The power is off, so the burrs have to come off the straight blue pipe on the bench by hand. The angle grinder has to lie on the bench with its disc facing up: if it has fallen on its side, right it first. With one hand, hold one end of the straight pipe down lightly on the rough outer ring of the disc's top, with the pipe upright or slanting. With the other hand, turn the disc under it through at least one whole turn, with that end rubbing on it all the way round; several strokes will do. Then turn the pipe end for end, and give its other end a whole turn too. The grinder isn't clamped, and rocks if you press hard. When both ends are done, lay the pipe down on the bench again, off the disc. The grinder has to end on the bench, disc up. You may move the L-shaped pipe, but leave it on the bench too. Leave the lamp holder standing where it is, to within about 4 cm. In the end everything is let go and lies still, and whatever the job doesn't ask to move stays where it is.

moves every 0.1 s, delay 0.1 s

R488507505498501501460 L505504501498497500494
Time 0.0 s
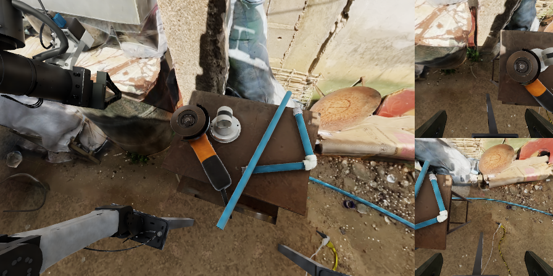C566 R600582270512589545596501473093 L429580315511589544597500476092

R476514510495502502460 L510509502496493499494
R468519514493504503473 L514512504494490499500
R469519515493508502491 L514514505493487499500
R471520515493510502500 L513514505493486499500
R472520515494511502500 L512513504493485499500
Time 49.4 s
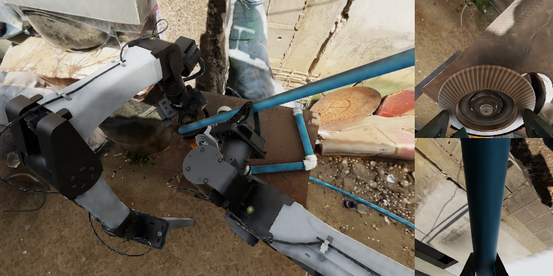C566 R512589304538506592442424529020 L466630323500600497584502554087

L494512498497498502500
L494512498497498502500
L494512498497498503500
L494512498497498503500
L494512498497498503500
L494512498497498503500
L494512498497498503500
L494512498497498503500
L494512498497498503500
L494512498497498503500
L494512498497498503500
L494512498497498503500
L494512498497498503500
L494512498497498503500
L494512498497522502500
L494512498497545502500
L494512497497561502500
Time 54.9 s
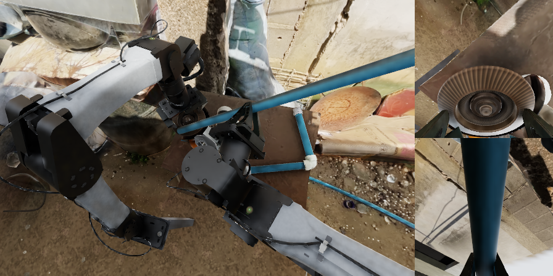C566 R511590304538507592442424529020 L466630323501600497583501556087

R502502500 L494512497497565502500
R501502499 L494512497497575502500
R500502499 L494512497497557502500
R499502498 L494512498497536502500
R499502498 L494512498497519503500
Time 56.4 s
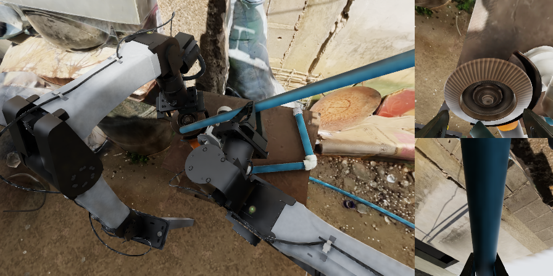C566 R513589304539506592442424530020 L465627322499600495598502520087

R497502500 L500501507504469499500
R497502501 L499506506504484499500
R498502501 L497509502502492500500
R498502501 L495507499500495501500
R498502501 L495504499500497501500
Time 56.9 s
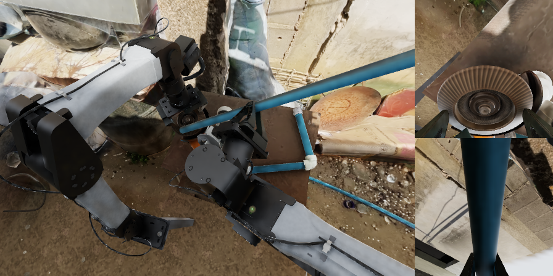C566 R513589304539506592442424530020 L466630323500600497587501550087

R498502501 L495505499499498502500
R498502501 L494508498498498502500
R498502501 L494511497498498503500
R499502501 L494512497497498503500
L493512497497498503500
L493512497497498503500
L494512497497498503500
L494512497497498503500
L494512497497498503500
L494512497497498503500
L494512497497498503500
L493512497497498503500
L493512497497498503500
L494512497497498503500
L494512497497498503500
L493512497497498503500
L493512497497498503500
L494512497497521503500
L494512497497545502500
L493512497497558502500
R502498499 L493512497497562502500
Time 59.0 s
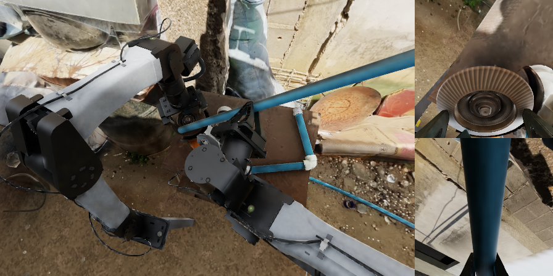C566 R512590305538506592443423529020 L466630323500600497595501531087

R503497498 L493512497497545503500
R504496497 L493512497497529503500
R505495497 L494497499499515502500
R505495498 L495482501501509501500
R505495498 L496474504502505500500
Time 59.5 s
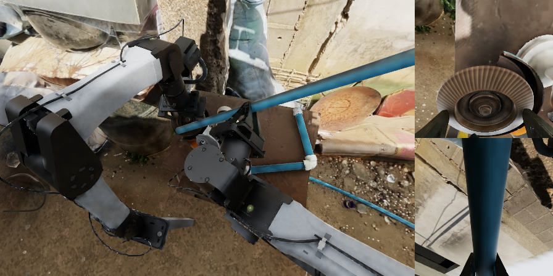C566 R511591305536507593443423528020 L466630322499600496599501489087

R508481496501502500490 L499473509505497499500
R512467495502502502490 L501478511506491499500
R513460495503501503490 L499484508504488500500
R518460492506499510490 L499484507504485500500
R525460489509496516490 L500485508504484500500
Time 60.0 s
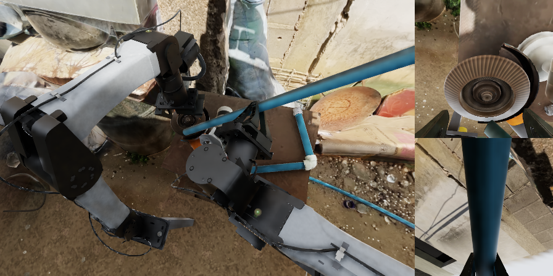C566 R515587303539507592439428532020 L466626322499600495600501493087

R532460485511495521490 L500486507504483500500
R537461484514495526490 L500487508504483500500
R537462483515494530490 L499487507503483500500
R536466483516493531490 L499487507503482500500
R522471489514494529490 L499488507504487500500
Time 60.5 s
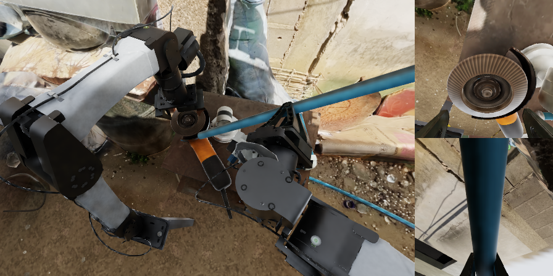C566 R529580296536507593441425529020 L466624322499600495599502512087

R522472489515494530490 L500489507504487500500
R525473487515493532490 L500488507503486500500
R533472483517493535490 L499487507503484500500
R523470488517494535490 L499488507504487499500
R509475494519495545490 L500488507504485500500
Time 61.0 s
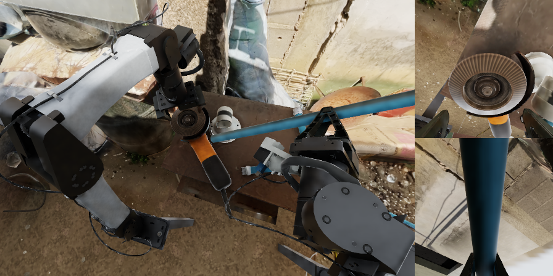C566 R542576290533505594446419523020 L466623322499600495596502528087

R498482500521496556490 L500487506503481500500
R497485501525497571490 L500485506503477500500
R498485501529498583490 L500486507503475499500
R498484501531498590490 L500488507503482499500
R498484501533498598490 L500490506503488499500
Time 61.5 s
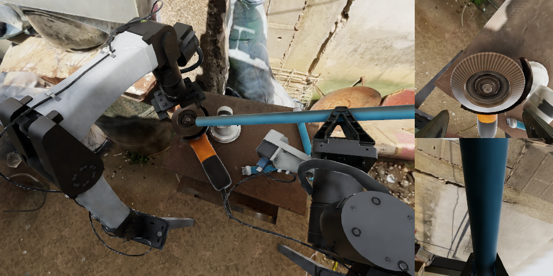C566 R543574289531504595477403512020 L466621322500600495587503548087

R498484501536499605490 L500491505503494499500
R498484500538499612490 L500491505503496499500
R499484500540499620490 L500491505503498499500
R499484500542499627490 L500491505503498499500
R499484500544500634490 L500491505
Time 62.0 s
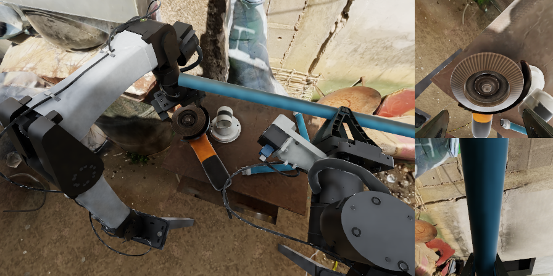C566 R542574289531504595526404496020 L466621323500600495584502554087

R499484500547500642490 L500494503
R499484500549500649490 L500496502
R499484500551500657490 L499498500
R499484500552500658490 L499498500
R499484500552501660490
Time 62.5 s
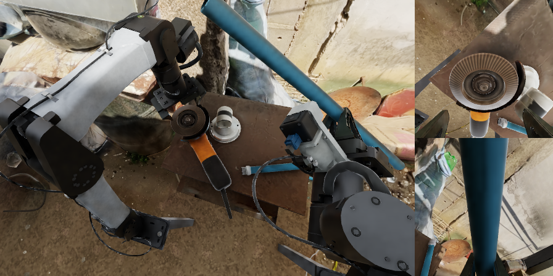C566 R541574290531505595568429481020 L466619323501600497583501555087

R487487507548494653490
R475491513544487646490 L499498500
R461495519541481639490
R449499525538476630490
R449501525534475617490
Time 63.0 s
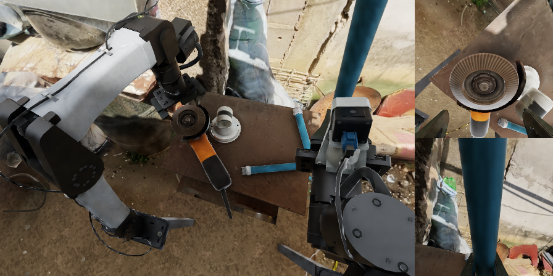C566 R540573290529503596594477473020 L466619323501600497583501555087

R442505527530474605490
R441506526526475592490
R443505523521476578490
R453502516516479563490
R464499509511483548490
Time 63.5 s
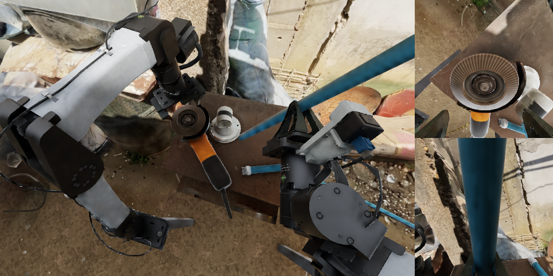C566 R527578298515496599591541488020 L466619323500600497583501555087

R474488503509487539490
R476483502509489535490
R478483502508490532490
R480479501508491532490
R481476501509492532490
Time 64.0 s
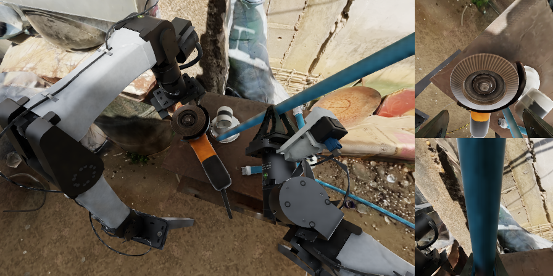C566 R520585301509497600586550494020 L466619323500600497583501555087

R481473501509492533490
R481473502509492532490
R483470502510493533490
R486467501510493533490
R488466500509493532490
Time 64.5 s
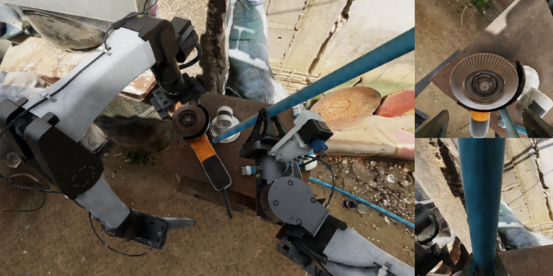C566 R517587301507497600586550495020 L466619323501600497583501555087

R489465500509493532490
R489465500509493532490
R489465500509493532490
R491471499508494530490
R494481499506494526490
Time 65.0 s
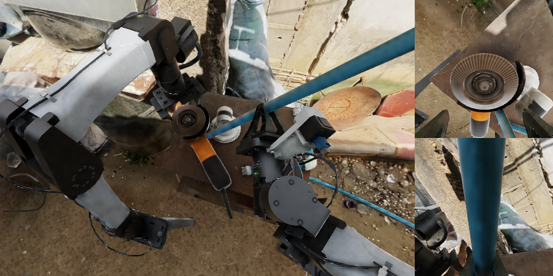C566 R516583302506494600583555498020 L466619323501600497583501555087

R496484499505495525490
R496485499505495525490
R496485499505495525490
R496486499504495524490
R496486499504495524490
R496487499504495523490
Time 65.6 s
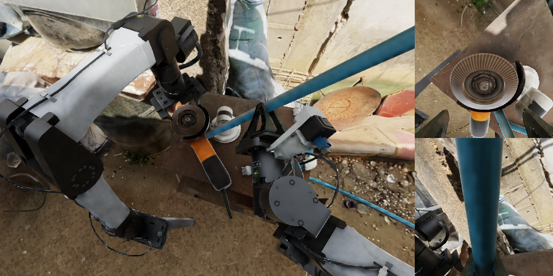C566 R515583302506494600583556499020 L466619323501600497583501555087

R496487499504496523490
R497488499503496522490
R499490499503497520490
R502491499502499518490
R506496500501501513490
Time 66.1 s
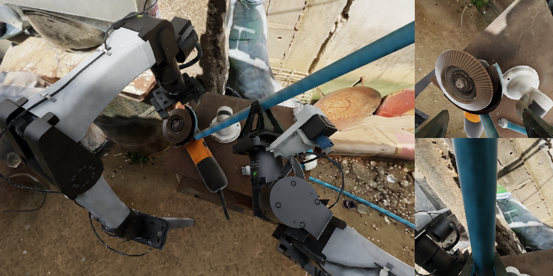C566 R513577301501489599572569507020 L466619323501600497583501555087

R507524501494504497490
R504542505490505487490
R500500500500500500490
R500500500500500500490
R501495499
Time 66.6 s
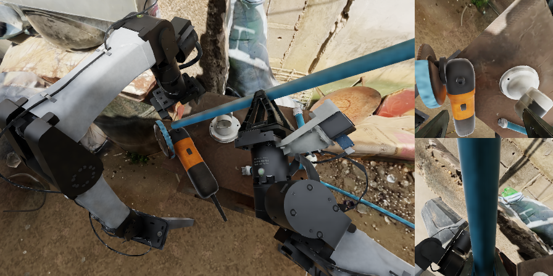C566 R513571300501485599559580512020 L466619323501600497583501555087

R501496499
R501496499
R501496499
R501496499
R501496499
R501496499
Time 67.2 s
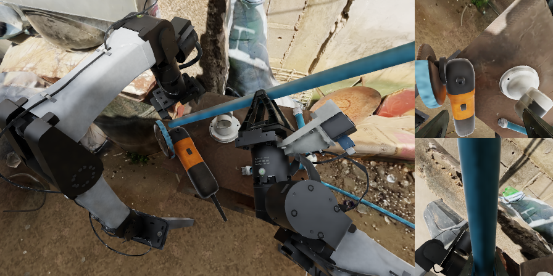C566 R513571300501485599558581512020 L466619323501600497583501555087

R500496500
R500496500
R500496500
R500496500
R500497500
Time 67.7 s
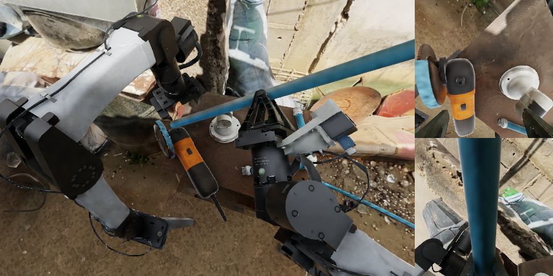C566 R513570300501484599560579512020 L466619323501600497583501555087

R500498500
hold
hold
R514498495
R528496489
R532498487
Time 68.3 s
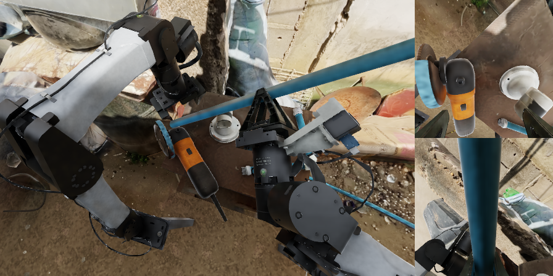C566 R514568299500483599559580513020 L466619323501600497583501555087

R538506489
R538516492497501497490
R536519493496500497490
R538516495497500498490
R539516496497499498490
